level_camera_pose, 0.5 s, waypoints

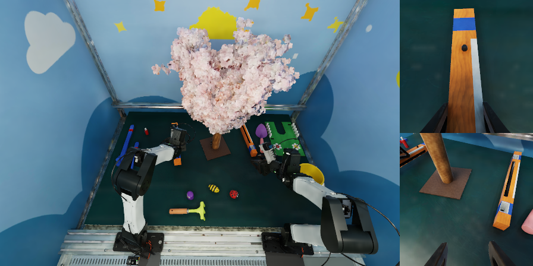R 289 768 469, -51 52 69, 83 8 55, 48. L -127 819 606, -11 68 72, 99 1 14, 36. Camera 870, 1 77 64, 100 -1 0
R572692367449552569583508555048 L468705401489568572599501514036

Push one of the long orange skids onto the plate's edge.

R562690377430535562568506573057 L479698389482564575597500524000
